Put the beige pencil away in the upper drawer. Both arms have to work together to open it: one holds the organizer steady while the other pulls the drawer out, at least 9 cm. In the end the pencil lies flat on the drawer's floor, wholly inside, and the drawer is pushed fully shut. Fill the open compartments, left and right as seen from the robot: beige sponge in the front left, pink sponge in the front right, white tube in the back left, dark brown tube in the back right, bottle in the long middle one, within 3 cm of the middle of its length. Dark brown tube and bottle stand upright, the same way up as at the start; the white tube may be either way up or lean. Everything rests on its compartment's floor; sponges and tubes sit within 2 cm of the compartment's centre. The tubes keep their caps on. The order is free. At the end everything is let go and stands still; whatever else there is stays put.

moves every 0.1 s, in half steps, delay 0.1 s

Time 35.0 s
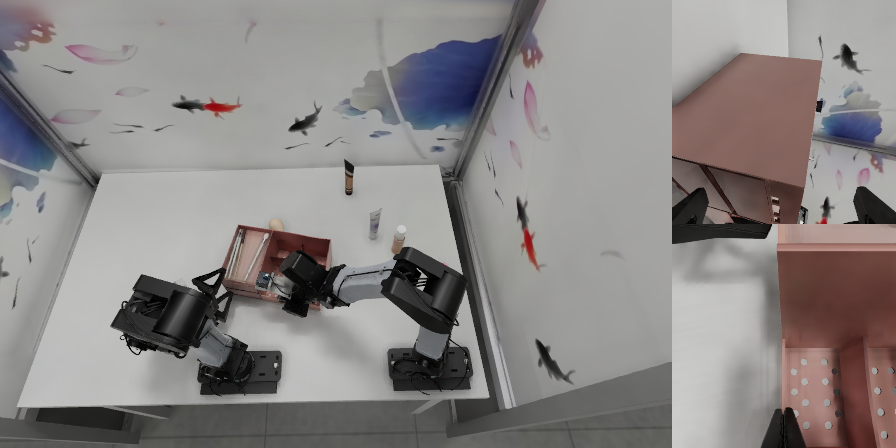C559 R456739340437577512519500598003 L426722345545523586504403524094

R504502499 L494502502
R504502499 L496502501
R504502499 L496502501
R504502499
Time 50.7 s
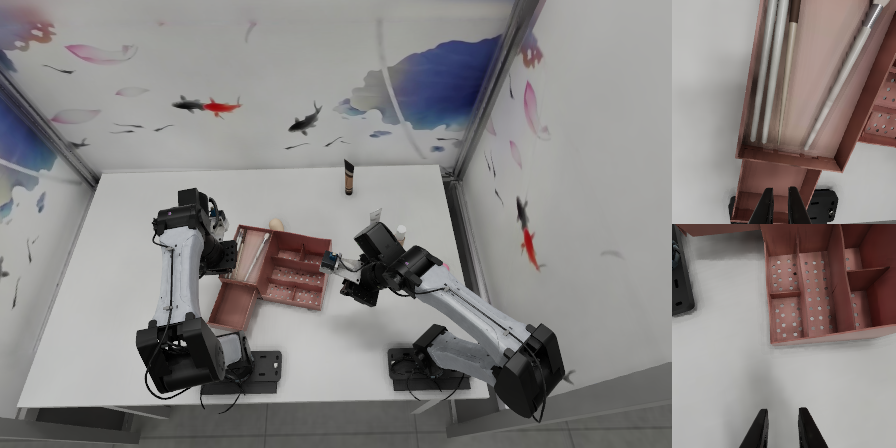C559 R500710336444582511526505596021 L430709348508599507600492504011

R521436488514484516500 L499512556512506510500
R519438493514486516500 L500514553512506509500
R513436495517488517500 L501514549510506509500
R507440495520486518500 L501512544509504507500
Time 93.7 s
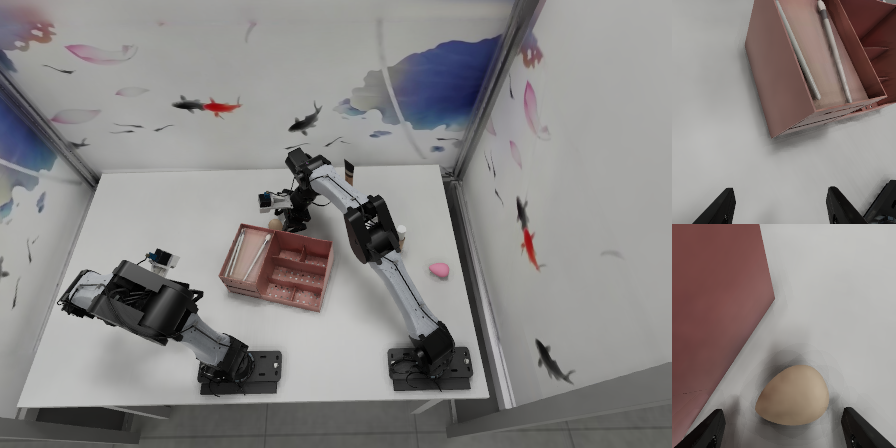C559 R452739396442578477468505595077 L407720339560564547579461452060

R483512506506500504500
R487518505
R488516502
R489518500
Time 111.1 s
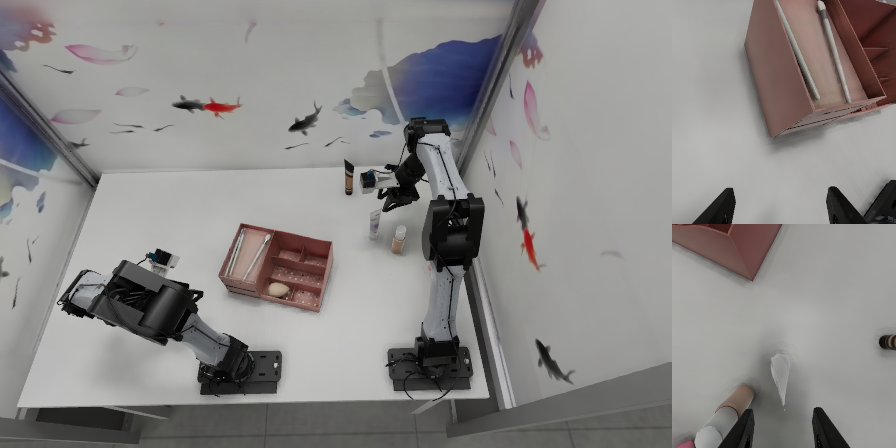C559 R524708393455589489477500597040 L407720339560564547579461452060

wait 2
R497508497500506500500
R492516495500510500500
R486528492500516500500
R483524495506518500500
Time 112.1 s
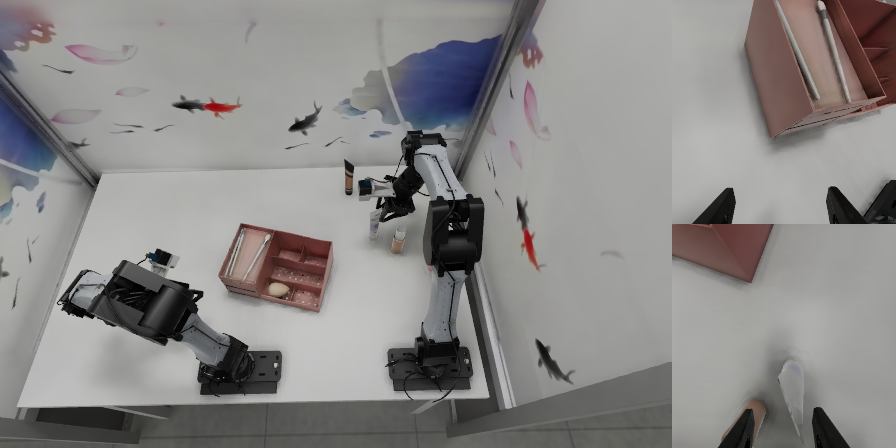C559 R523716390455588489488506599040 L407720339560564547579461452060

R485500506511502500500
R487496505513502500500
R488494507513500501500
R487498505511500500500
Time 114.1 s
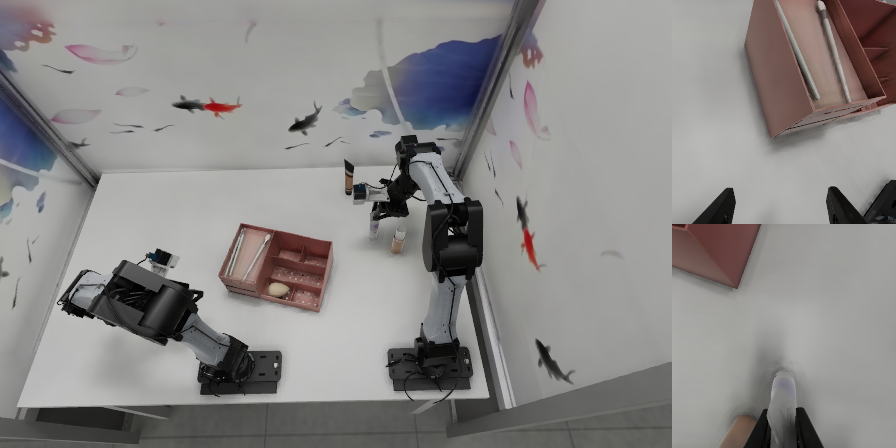C559 R520718390454589495490500599016 L407720339560564547579461452060

R500502500498500501494
R502502499497500499495
R501502497497500499495
R502502499497500499495
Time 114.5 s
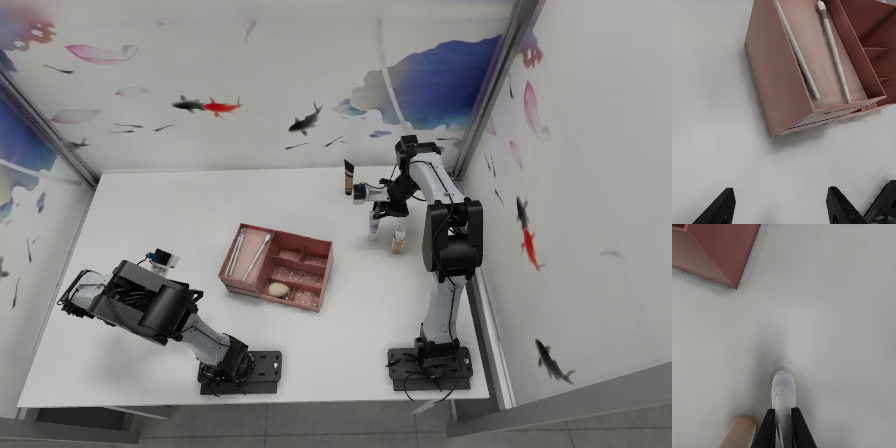C559 R520718391454589495490500599012 L407720339560564547579461452060

R501502497498500501506
hold
hold
hold
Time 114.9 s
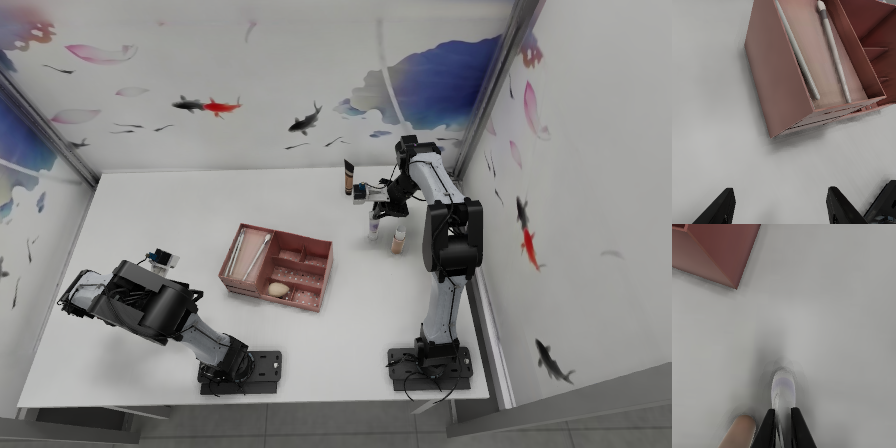C559 R520718390454589495490500599012 L407720339560564547579461452060

R500478500
R497452499
R487418499507502502500
R477400496512504504500
R460380483517506506500
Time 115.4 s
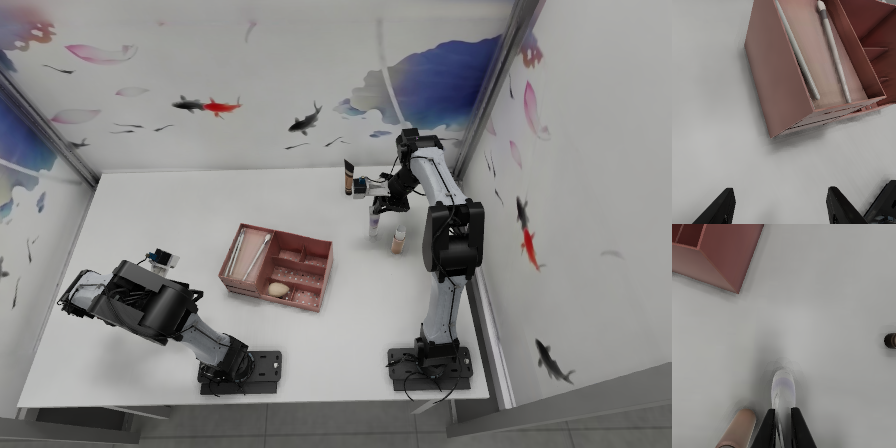C559 R520712391454589496490499599012 L407720339560564547579461452060

R449354478525508510500
R444338480530510512500
R442336481531512516500
R436348483527514516500
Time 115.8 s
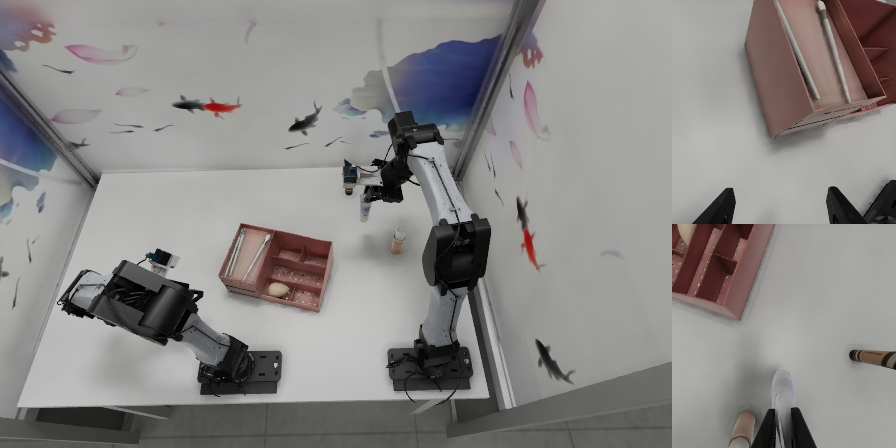C559 R512692389451587508491487599012 L407720339560564547579461452060

R428360484522516513500
R423390481513518512500
R427418480508520510500
R433446480501524508500
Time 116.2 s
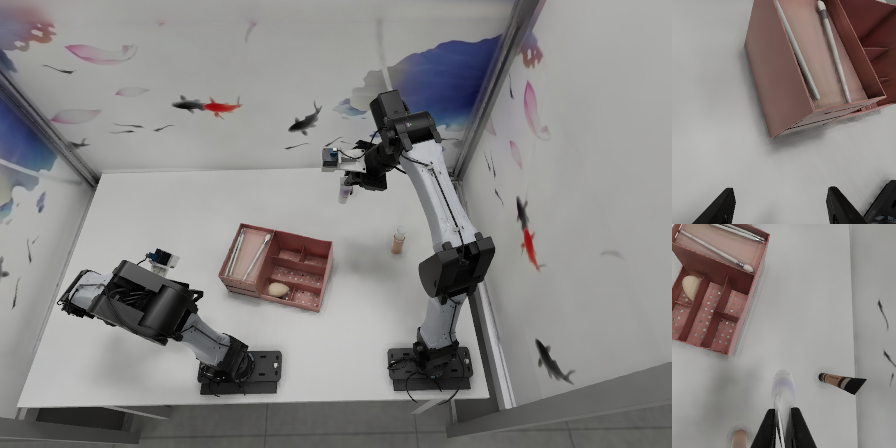C559 R499672385445581518496476597012 L407720339560564547579461452060

R458460490502522506500
R453464494502524506500
R443468495500524506500
R426468489501524508500
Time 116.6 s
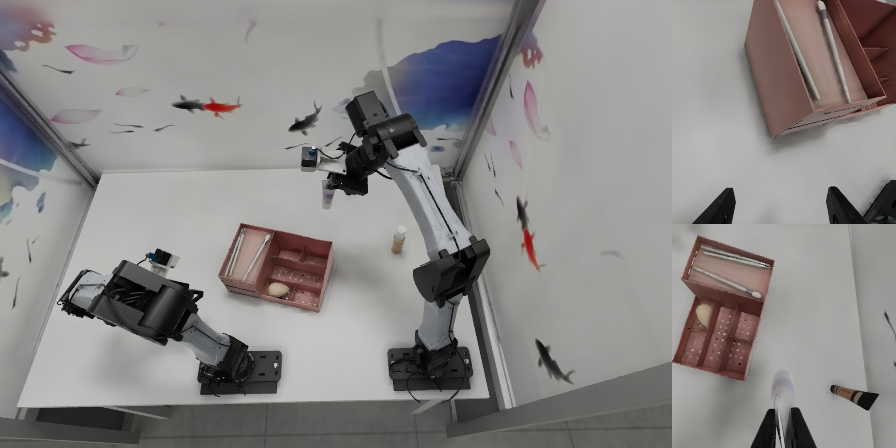C559 R490669379445582517503481598012 L407720339560564547579461452060

R437472497503520509500
R435486509501524508500
R429492515498526507500
R414494515496526508500
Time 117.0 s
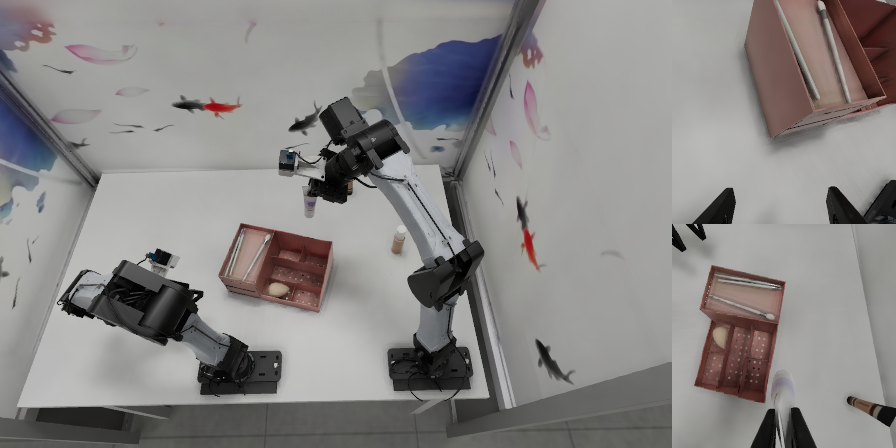C559 R480667373444581516509486599012 L407720339560564547579461452060

R427492516501522508500
R436510517500522506500
R440524518499522503500
R431542515496522501500
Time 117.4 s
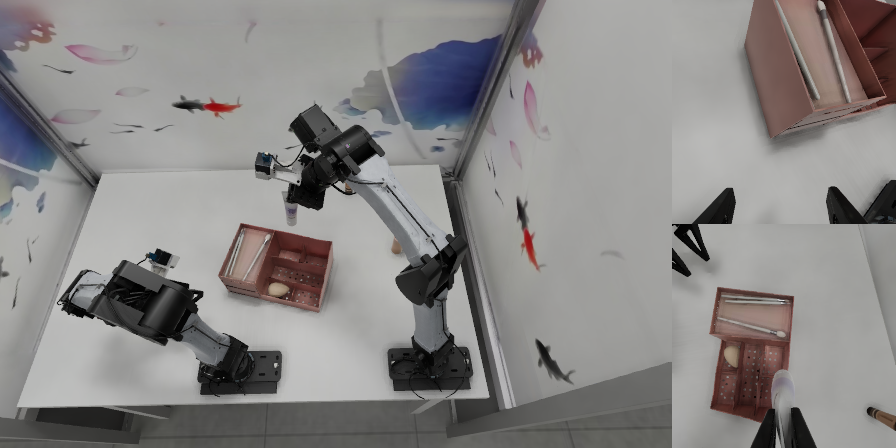C559 R469669371445582515515492599012 L407720339560564547579461452060

R442538515498516501500
R461554521499516498500
R476560528501514497500
R482570528503512497500
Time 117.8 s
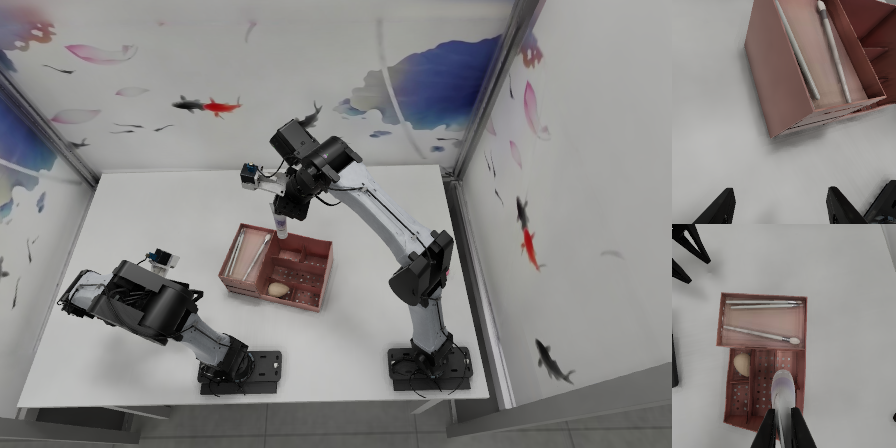C559 R463678368449586511519499598012 L407720339560564547579461452060

R482544526506508500500
R480530527510506505500
R480518527513506506500
R483526523510504503500
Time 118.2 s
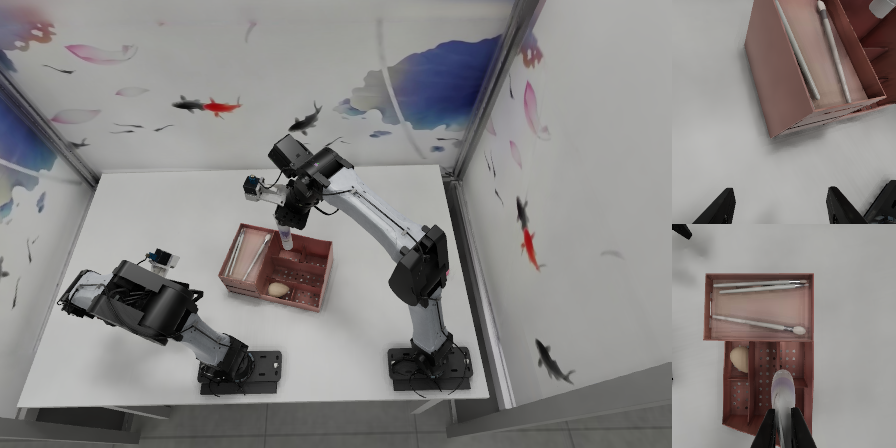C559 R463690369454589507522503598012 L407720339560564547579461452060

R484518521511504502500
R483510523512504504500
R485512523512504504500
R485510523510504503500
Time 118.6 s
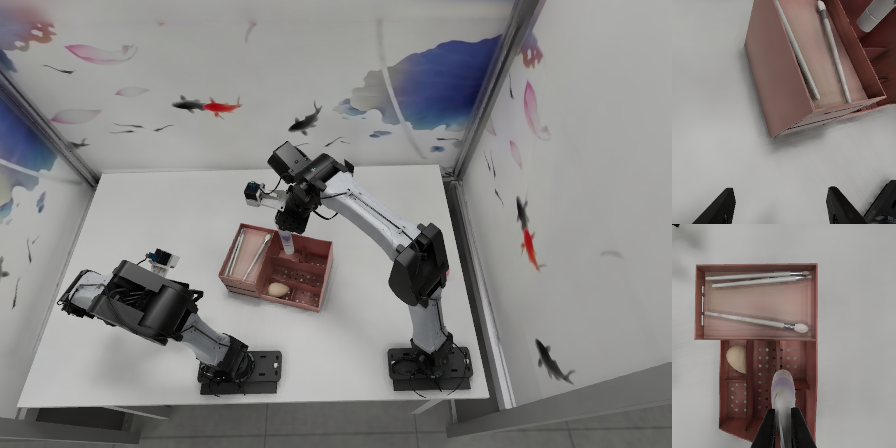C559 R462695369456590506522504597012 L407720339560564547579461452060

R487510522510504503500
R485510523510504503500
R487516522510504503500
R486514520510504503500
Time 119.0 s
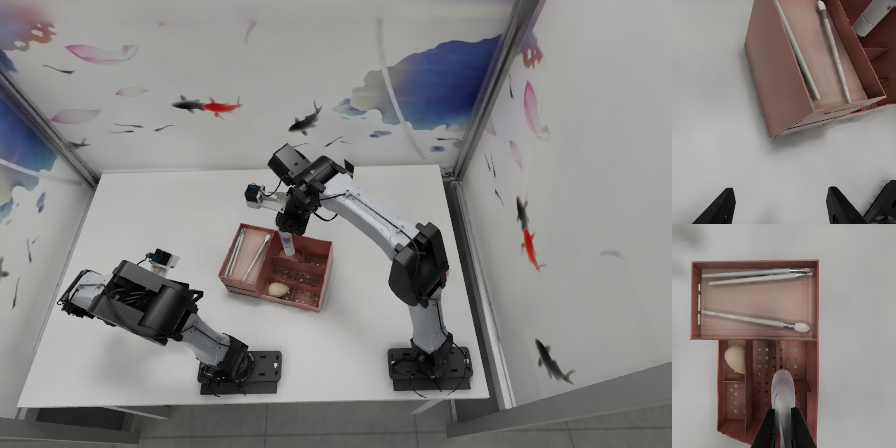C559 R462697369456590506522504597012 L407720339560564547579461452060

R487508522510504503500
R485498523512504504500
R485496523512504504500
R487496522512504504500
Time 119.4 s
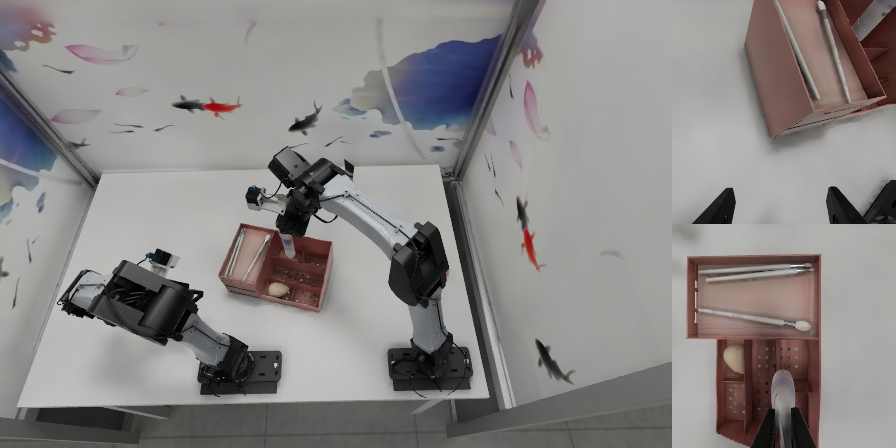C559 R462698369457590505522505597012 L407720339560564547579461452060

R486496520510502505500
R487498517510502503500
R491500512507502502500
R496502508
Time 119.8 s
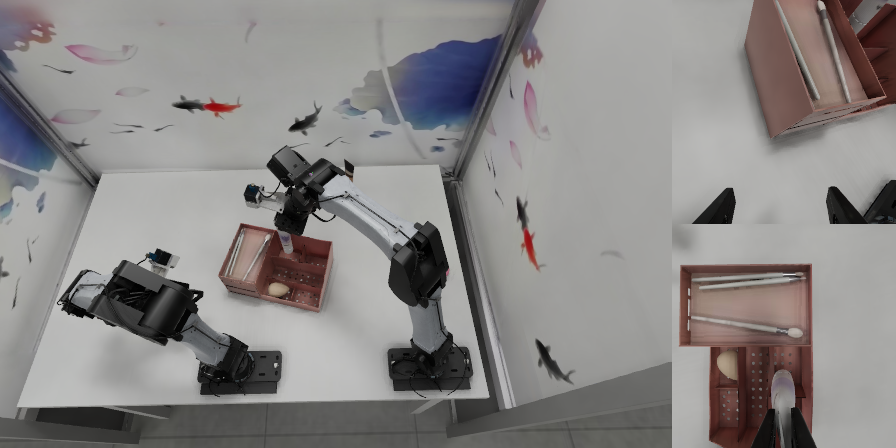C559 R461698371456589509523501597012 L407720339560564547579461452060

R499502503
hold
hold
hold
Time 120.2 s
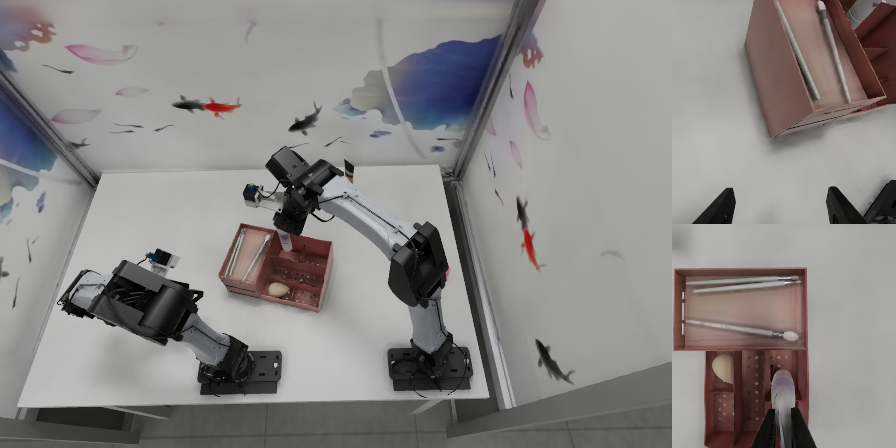C559 R461698372456589511524500597012 L407720339560564547579461452060

hold
R501520502
R500540504
R498562505
R494562507
R491538510
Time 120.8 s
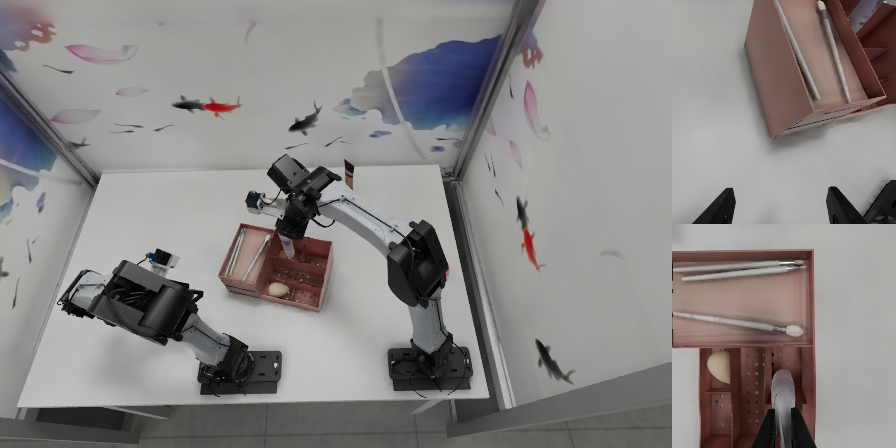C559 R461706371458590509524502597012 L407720339560564547579461452060

R488528513505500507500
R486522514505500507500
R491528510
R494524507
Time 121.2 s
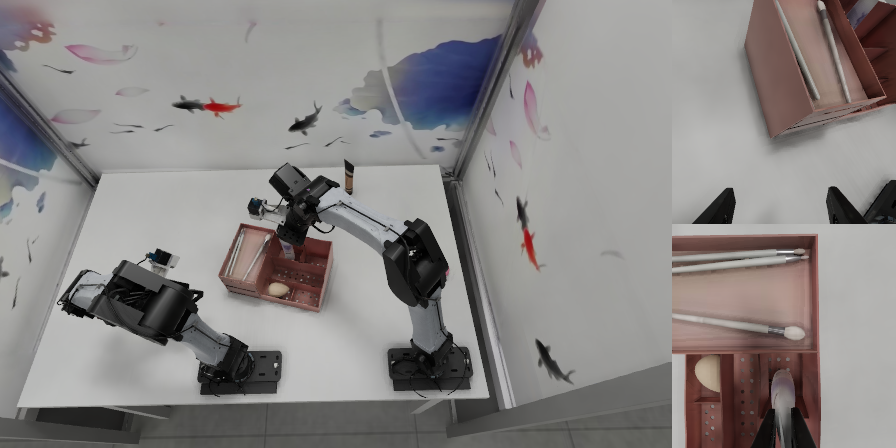C559 R461712372457590510524501597012 L407720339560564547579461452060

R494522507
R493520505
R495520504
R497516503
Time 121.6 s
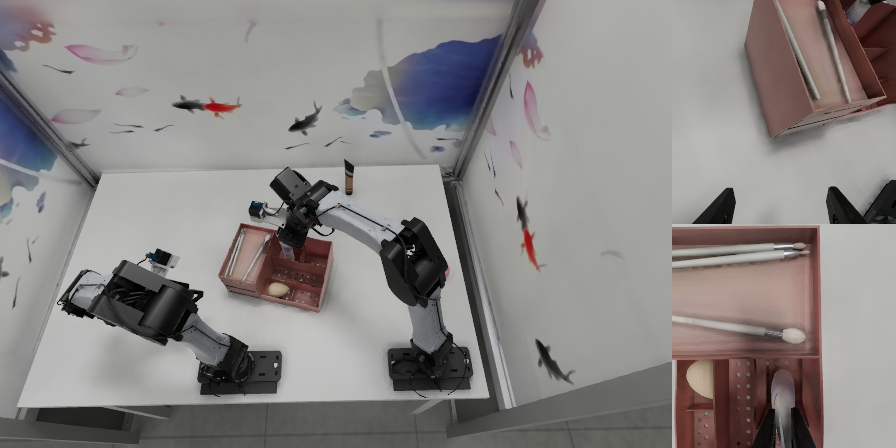C559 R460715372456589510524500597012 L407720339560564547579461452060

R497516503
R497518503
R498520501
R498518501
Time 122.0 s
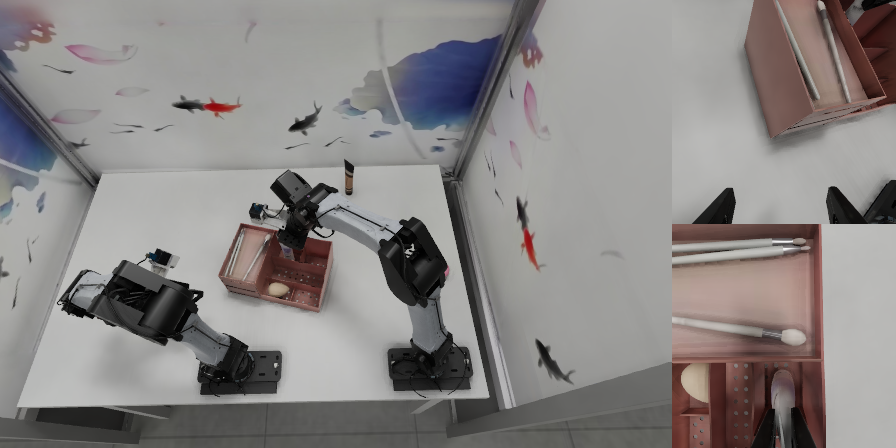C559 R460718372456589511524500597012 L407720339560564547579461452060

R498510501
R500510500
R501510497
R501510497497498499515
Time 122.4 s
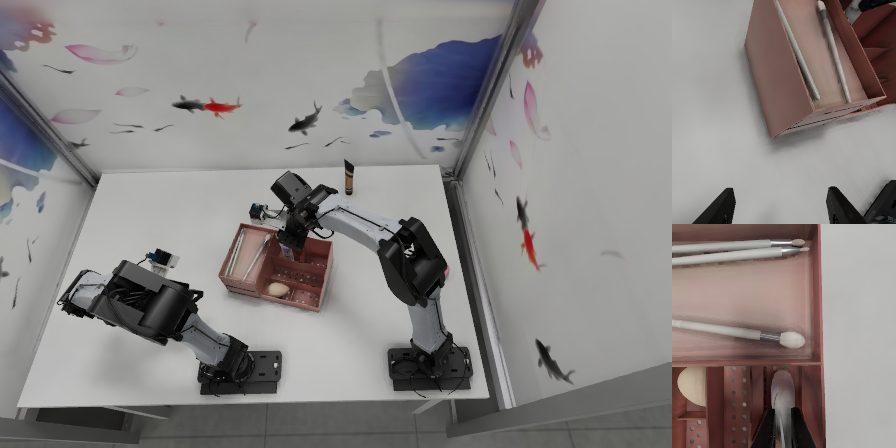C559 R459718373455589511524500597012 L407720339560564547579461452060

R501512497497500499515
R501510497497498499510
R501506497
hold
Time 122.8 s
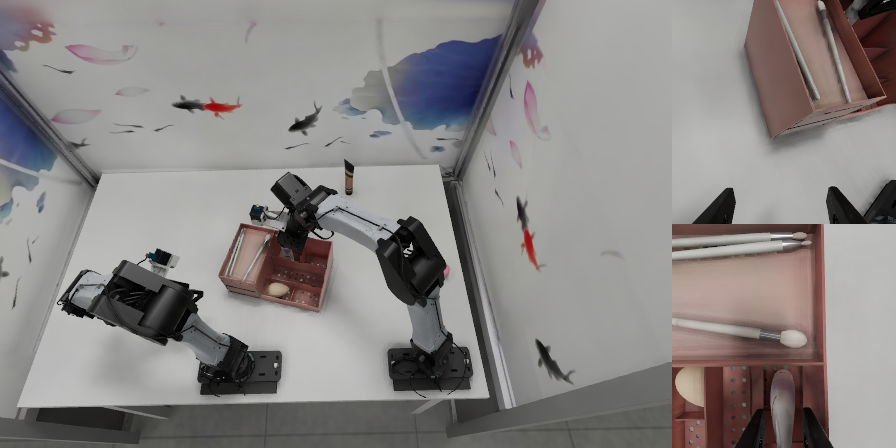C559 R460720372456589511524500597026 L407720339560564547579461452060

hold
hold
hold
hold
hold
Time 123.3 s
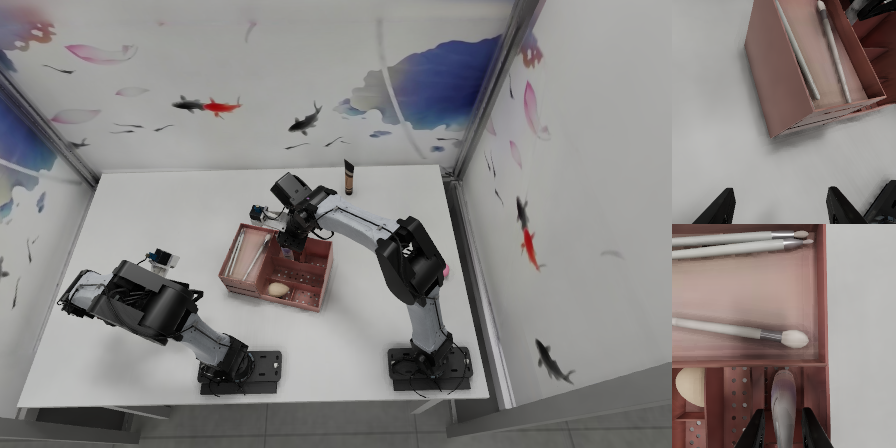C559 R459720372456589510524501597026 L407720339560564547579461452060

R510478498
R520458497
R525432497
R525404499503502503500
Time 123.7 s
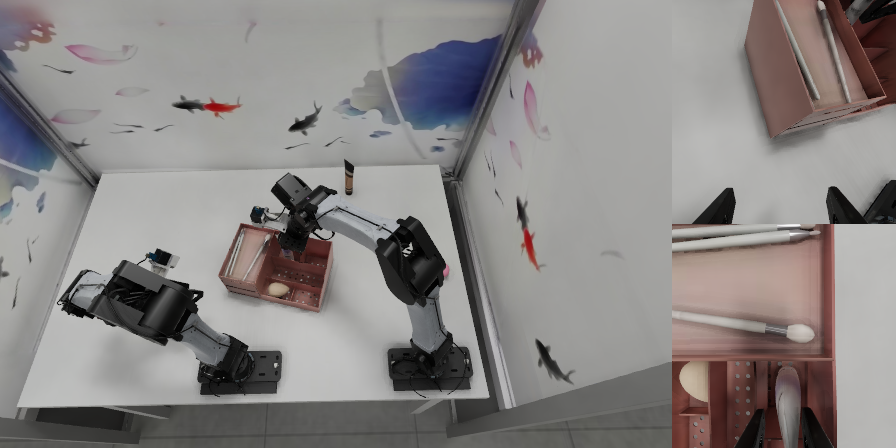C559 R461720371457590508523502597026 L407720339560564547579461452060

R547412500503516503522
R571434491503530503522
R568462488502530499512
R578488491499536496520
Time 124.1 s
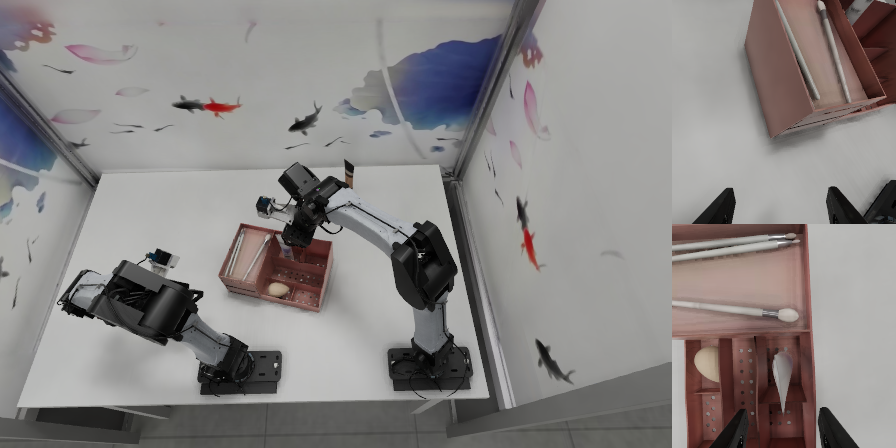C559 R467711371457589511529502596047 L407720339560564547579461452060

R581500500500542496520
R576500504500540496511
R577492508504544499511
R576488510506546500511
